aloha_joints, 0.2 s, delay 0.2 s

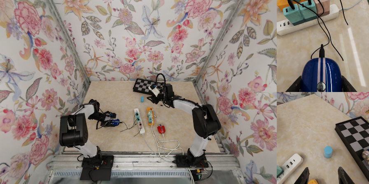R joints 21 105 67 2 -29 -18, 435 -52 156, 50 70 -51, 80 -60 -3, 47. L joints 9 93 51 -56 45 108, 246 221 83, 1 -71 -70, -99 7 -9, 57. Camera -137 34 890, 64 1 -77, 0 -100 -1
[0.150, 1.627, 0.897, -0.971, 0.785, 1.879, 0.61, 0.364, 1.825, 1.174, 0.039, -0.498, -0.307, 0.50]

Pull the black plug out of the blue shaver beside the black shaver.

[-0.118, 1.920, 1.472, -1.152, 0.867, 1.597, 0.50, 0.393, 1.795, 0.996, 0.273, -0.879, -0.411, 0.49]
